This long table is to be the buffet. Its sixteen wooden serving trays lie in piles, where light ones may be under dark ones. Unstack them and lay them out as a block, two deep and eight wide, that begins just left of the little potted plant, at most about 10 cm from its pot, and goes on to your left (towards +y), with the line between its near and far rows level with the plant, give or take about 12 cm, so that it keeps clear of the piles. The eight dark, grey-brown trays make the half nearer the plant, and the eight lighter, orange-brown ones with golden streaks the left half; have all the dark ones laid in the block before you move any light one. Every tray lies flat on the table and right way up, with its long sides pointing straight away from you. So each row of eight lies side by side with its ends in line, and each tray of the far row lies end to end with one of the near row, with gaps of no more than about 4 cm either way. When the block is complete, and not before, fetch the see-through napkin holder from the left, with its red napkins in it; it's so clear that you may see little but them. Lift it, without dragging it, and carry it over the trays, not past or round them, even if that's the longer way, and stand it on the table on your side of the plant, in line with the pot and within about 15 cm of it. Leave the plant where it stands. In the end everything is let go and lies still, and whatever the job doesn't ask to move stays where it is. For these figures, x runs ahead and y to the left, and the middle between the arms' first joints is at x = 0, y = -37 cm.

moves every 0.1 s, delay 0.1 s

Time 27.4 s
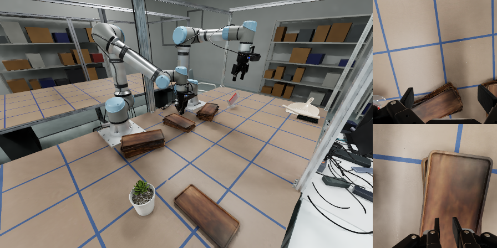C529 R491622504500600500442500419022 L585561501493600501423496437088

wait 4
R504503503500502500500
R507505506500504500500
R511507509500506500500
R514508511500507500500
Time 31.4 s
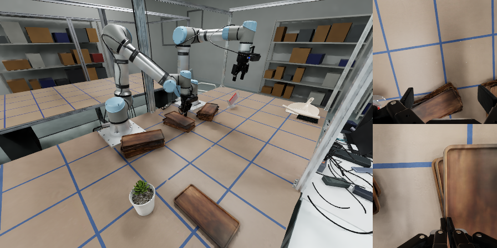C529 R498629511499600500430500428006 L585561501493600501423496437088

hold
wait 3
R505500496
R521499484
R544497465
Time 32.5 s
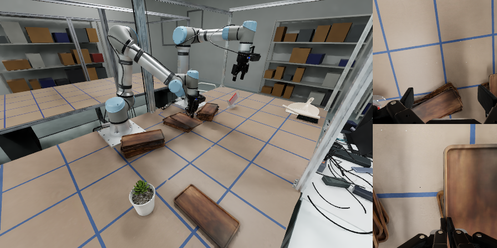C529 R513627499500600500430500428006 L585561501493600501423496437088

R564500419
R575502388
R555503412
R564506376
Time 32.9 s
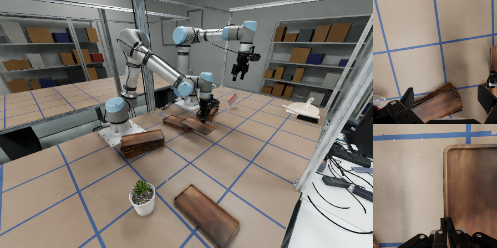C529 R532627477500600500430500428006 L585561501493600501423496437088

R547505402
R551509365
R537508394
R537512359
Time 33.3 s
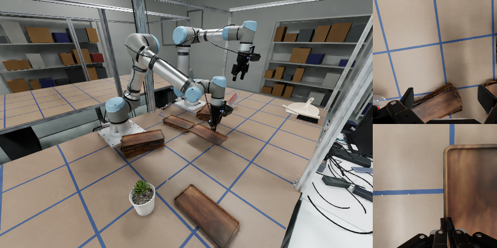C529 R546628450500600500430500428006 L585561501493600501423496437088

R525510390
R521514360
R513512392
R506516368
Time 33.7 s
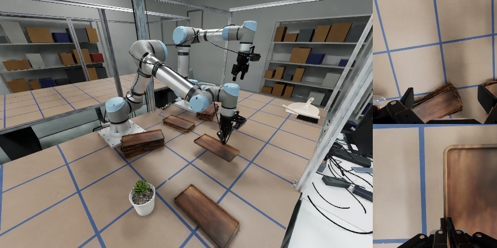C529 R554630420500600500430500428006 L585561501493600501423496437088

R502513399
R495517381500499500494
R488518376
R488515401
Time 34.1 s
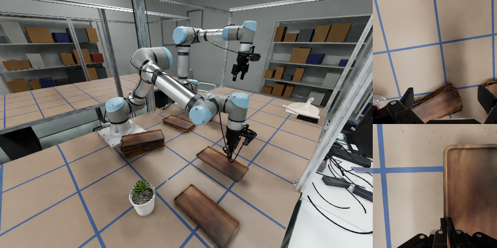C529 R556633392500600500430500428006 L585561501493600501423496437088

R485515408
R486512430
R490509452
R493507470
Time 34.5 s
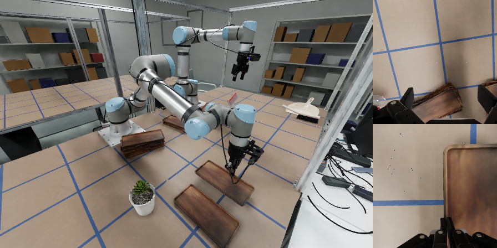C529 R553636369500600500431500428006 L585561501493600501423496437088

R496505484
R497504492
R498503496
R499503498
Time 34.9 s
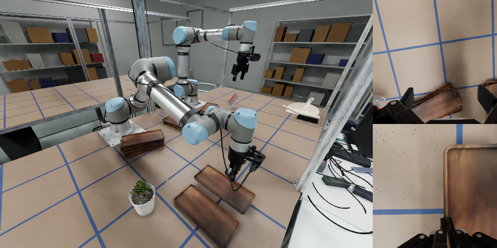C529 R552637364500600500431500428006 L585561501493600501423496437088

R499502499
hold
hold
hold
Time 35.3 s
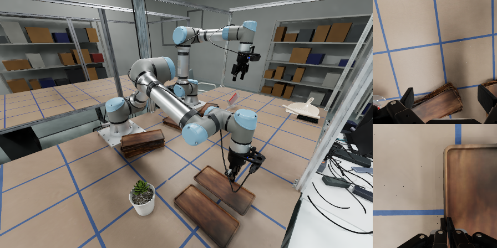C529 R551637363500600500431500428006 L585561501493600501423496437088

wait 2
R500505501
R500509501
R500510501
R500512501
R500513501
R500511501
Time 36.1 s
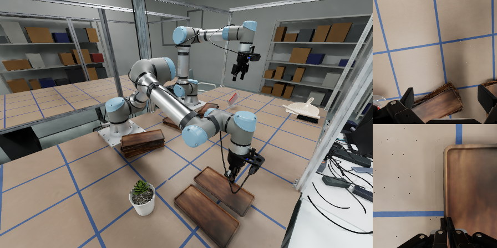C529 R551639363500600500431500428006 L585561501493600501423496437088

R500511501
R500510501
R501508501
R501507501
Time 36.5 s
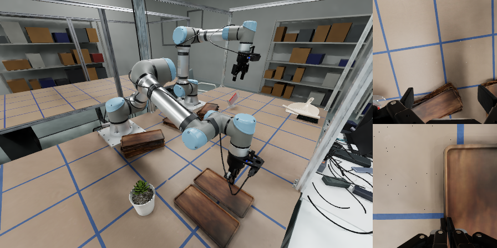C529 R551642364500600500431500428006 L585561501493600501423496437088

R501505501500500500516
R500503500500500500516
R500502500500500500516
R500502500500500500516
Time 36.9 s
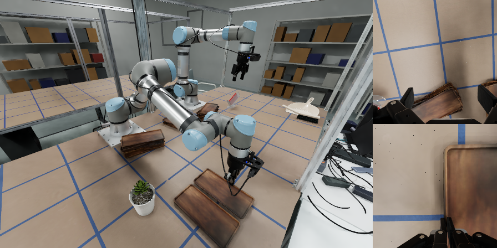C529 R552643364500600500431500428008 L585561501493600501423496437088

R500500501500500500512
R500497501
R500491501
R500485500
R500479500
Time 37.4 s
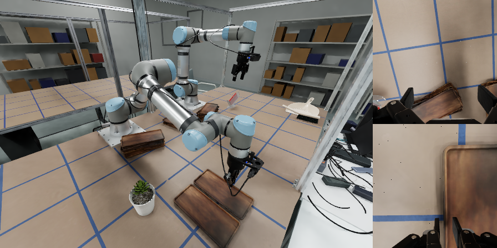C529 R551643364500600500431500428022 L585561501493600501423496437088

R501479499
R501483499
R501489499
R501492499
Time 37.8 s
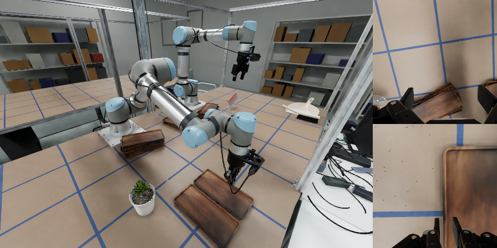C529 R551639364500600500431500428022 L585561501493600501423496437088

R501495499
R500497500
hold
hold
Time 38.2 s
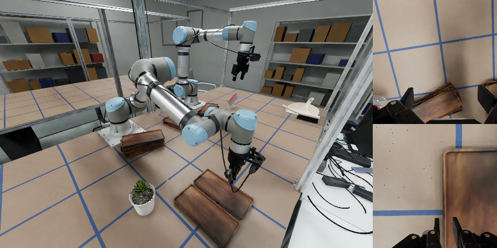C529 R552638364500600500431500428022 L585561501493600501423496437088

hold
R500502500
R500502500
R500502500
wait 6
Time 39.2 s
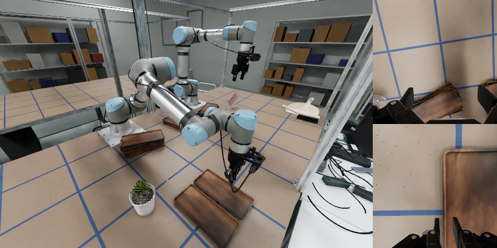C529 R552638364500600500431500428022 L585561501493600501423496437088

R501498506
R504494523
R508489550500499500500
R510481582
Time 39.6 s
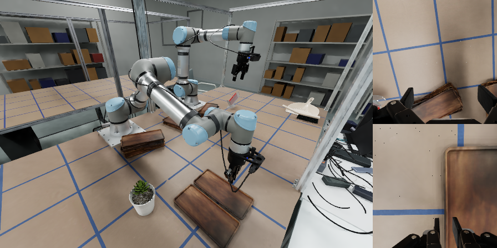C529 R552638366500600500431500428022 L585561501493600501423496437088

R509474616500498500500
R506478599
R499475621500497500500
R489473641
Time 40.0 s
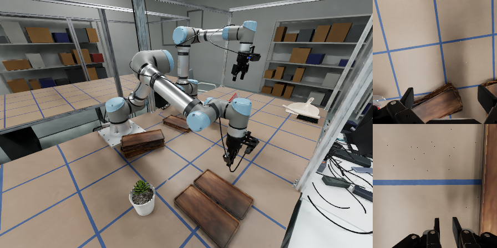C529 R554634388499600501432500427022 L585561501493600501423496437088

R488478616
R475477638499497500500
R478483603
R463483625
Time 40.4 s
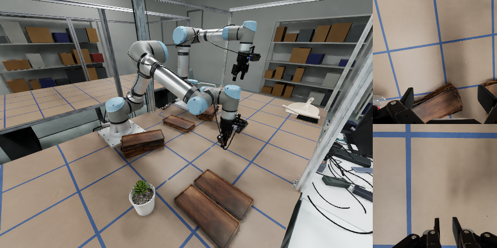C529 R551628419499600501433500425022 L585561501493600501423496437088

R470487595
R452486618500498499500
R433488634500497499500
R442490610
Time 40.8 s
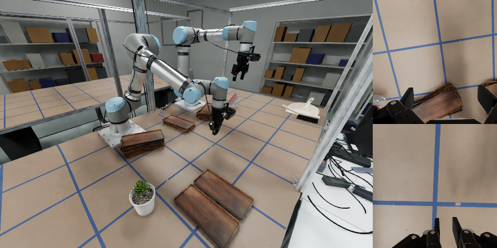C529 R542625445499600500435500424022 L585561501493600501423496437088

R425493619500497499500
R443495585
R428498593500498500500
R416501594500497500500
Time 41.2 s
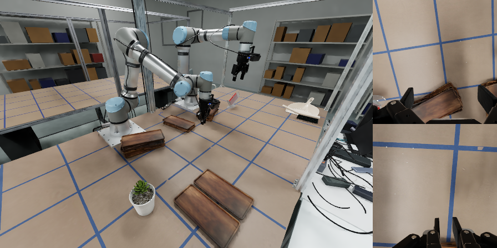C529 R526624473500600500437500423022 L585561501493600501423496437088

R430501575
R423503573
R424505564
R428506556500498499500
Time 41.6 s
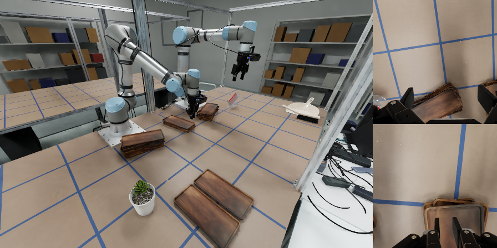C529 R508624493499600500438500421022 L585561501493600501423496437088

R441505543
R460504528
R476502516
R488500508
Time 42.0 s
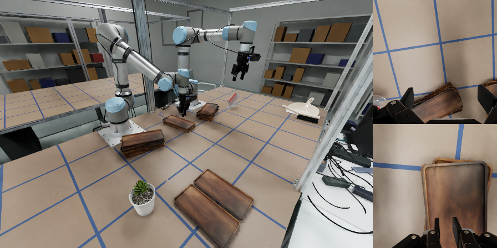C529 R494625504500600500439500421022 L585561501493600501423496437088

R494499504
R497499502
hold
hold
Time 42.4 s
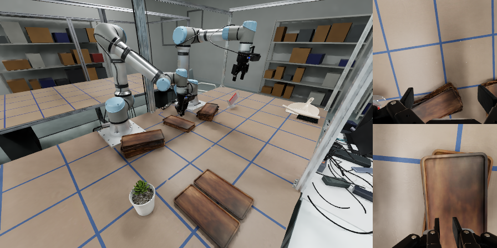C529 R491626505500600500439500420022 L585561501493600501423496437088

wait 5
R503503504
R506506508500499500500
R506506509
R506509512500498500500
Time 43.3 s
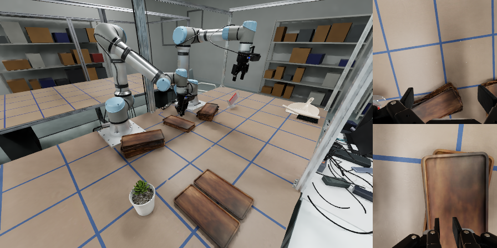C529 R492626506500600500439500420022 L585561501493600501423496437088

R507511514
R505509511
R506511512500498500500
R506513512
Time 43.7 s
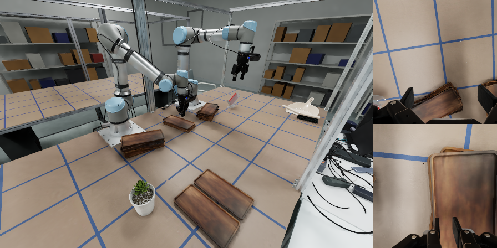C529 R493628509500600500441500420022 L585561501493600501423496437088

R505511510
R504513508500498500500
R503514507
R502514506
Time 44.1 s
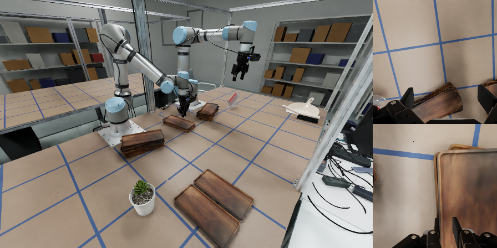C529 R494631511500600500442500419022 L585561501493600501423496437088

R501515504
R500515503
R499513502
R499511501
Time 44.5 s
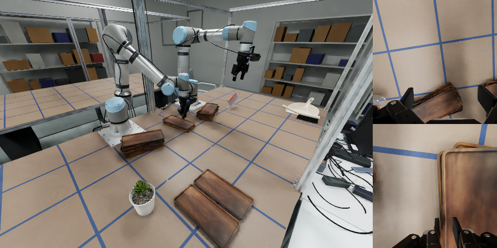C529 R495634512501600500442500418022 L585561501493600501423496437088

R499510501
R499508501
R499507501
R498505501500500501478
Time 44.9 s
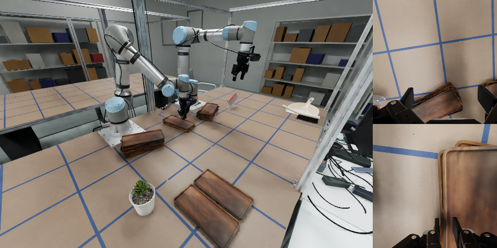C529 R495636512501600500442500418022 L585561501493600501423496437088

R498504501500500501478
R498503500500500501478
R499502500
R499500500500500500486
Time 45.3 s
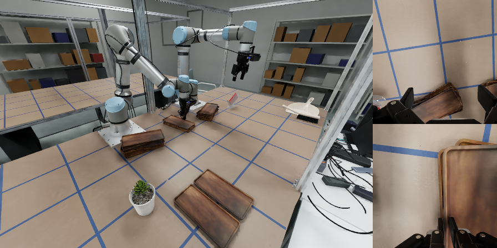C529 R495637512500600500442500418010 L585561501493600501423496437088

R499497500500500500494
R499491500500500500494
R499485500500500500494
R500480500
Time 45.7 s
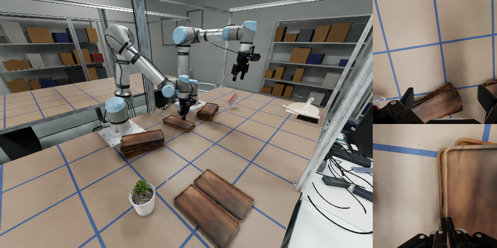C529 R494637512500600500442500418006 L585561501493600501423496437088

R501482500
R501486500
R501491500
R502494500
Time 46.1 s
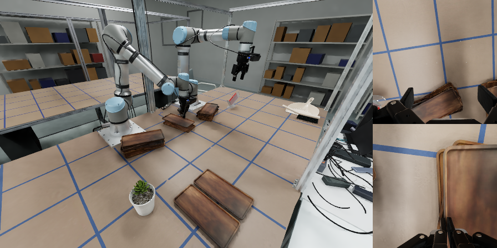C529 R494633512499600500442500418006 L585561501493600501423496437088

R502496501
R502497501
R502497500
R501498500
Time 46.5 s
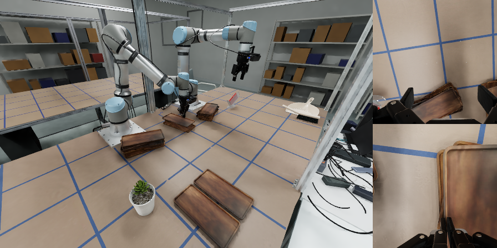C529 R494632512500600500442500418006 L585561501493600501423496437088

hold
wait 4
R504500498
R517498491
R536496481500501500494
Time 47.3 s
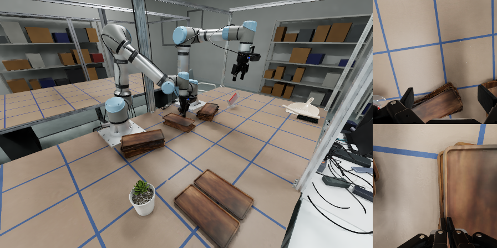C529 R495632512500600500442500418006 L585561501493600501423496437088

R559494466
R582492449500503501494
R601492430500503501494
R582494441500503501494
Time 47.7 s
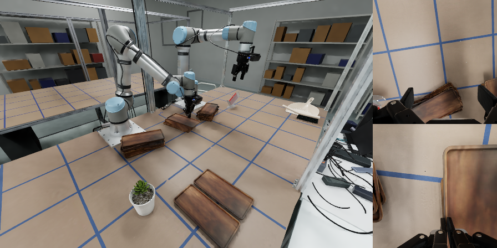C529 R508630505500600500441500419006 L585561501493600501423496437088

R591495425500503500494
R597497407500504500494
R578498422500503500494
R586500402500504500494
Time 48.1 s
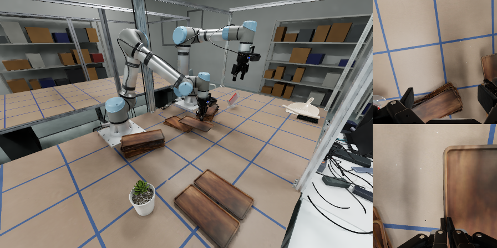C529 R531628488500600500439500421006 L585561501493600501423496437088

R587503383500504500494
R569504403500503500494
R570507383500504500494
R548507413
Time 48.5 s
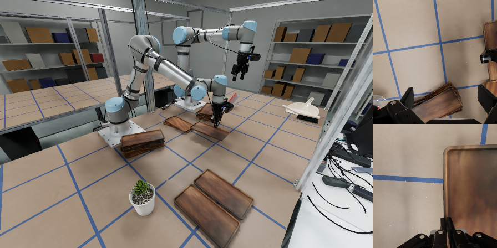C529 R551628464500600500437500422006 L585561501493600501423496437088

R550509392500503501494
R548513375500504501494
R537511397500503501494
R533514384501503500494
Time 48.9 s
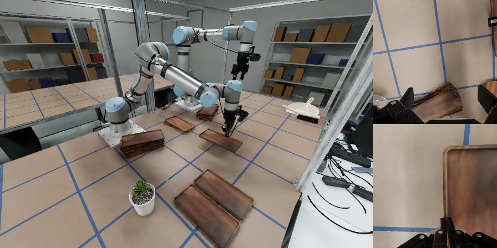C529 R564630438500600500435500424006 L585561501493600501423496437088

R526516380501503500494
R520518375501503500494
R513515402
R507515410500503500494
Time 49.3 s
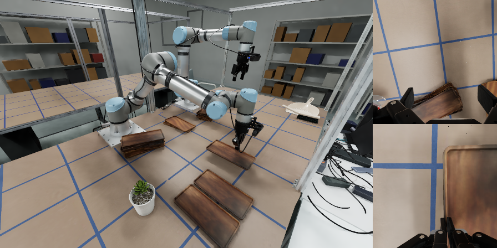C529 R572633410500600500433500426006 L585561501493600501423496437088

R503513425
R501511441
R500509459
R499506476
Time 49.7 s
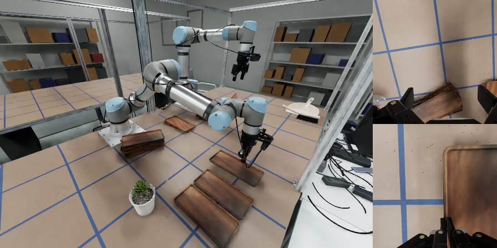C529 R573636391500600500431500427006 L585561501493600501423496437088

R499504488
R499503494
R500503497
R500503499
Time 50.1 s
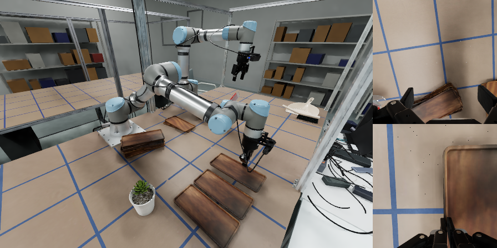C529 R573637387500600500431500428006 L585561501493600501423496437088

R500502500
hold
hold
hold
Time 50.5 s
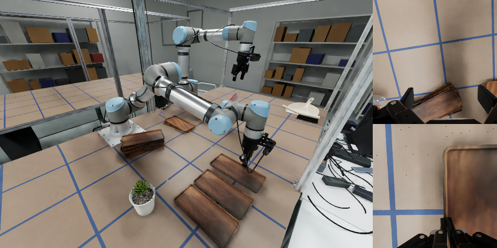C529 R573637386500600500431500428006 L585561501493600501423496437088

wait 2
R500504500
R500509500
R500510500
R500513500
R500513500
R500511500
R499511500
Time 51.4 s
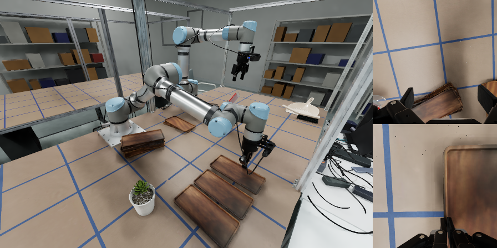C529 R573640386500600500431500428006 L585561501493600501423496437088

R499510500
R499508500
R500507500
R500505500500500500516
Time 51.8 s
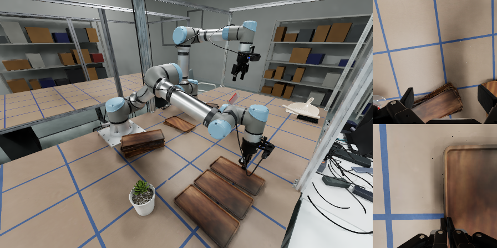C529 R573642386500600500431500428006 L585561501493600501423496437088

R500504500500500500516
R500503500500500500516
R499502500500500500516
R499500500500500500512
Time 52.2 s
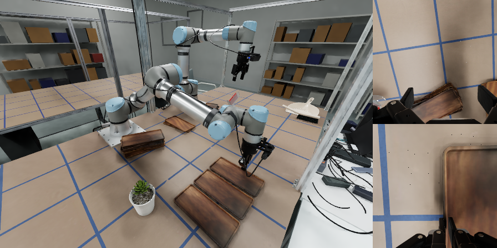C529 R573643386500600500431500428016 L585561501493600501423496437088

R499497501
R500490500
R500484500
R500478500
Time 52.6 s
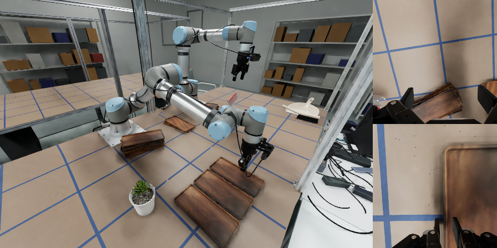C529 R573643387500600500431500428022 L585561501493600501423496437088

R501478499
R501483499
R501488499
R501492499
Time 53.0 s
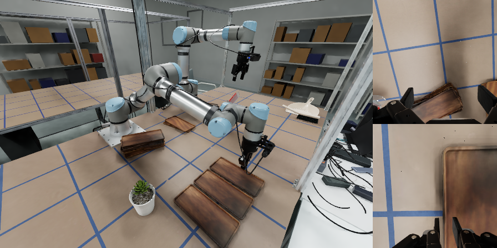C529 R573640387500600500431500428022 L585561501493600501423496437088

R501493499
R501495500
R501496500
hold
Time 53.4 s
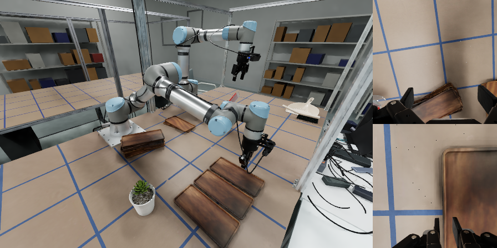C529 R573638386500600500431500428022 L585561501493600501423496437088

hold
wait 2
R497499499500501500500
R489491494500505500500
R475480488500510500500
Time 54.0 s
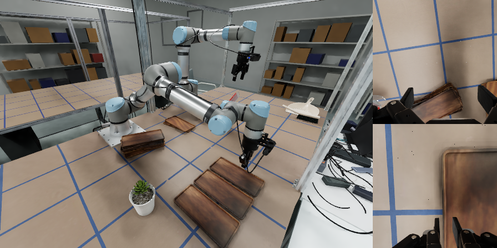C529 R573637386500600500431500428022 L585561501493600501423496437088

R458466480500516501500
R439452475500523501500
R420439472500530501500
R401430472500536500500
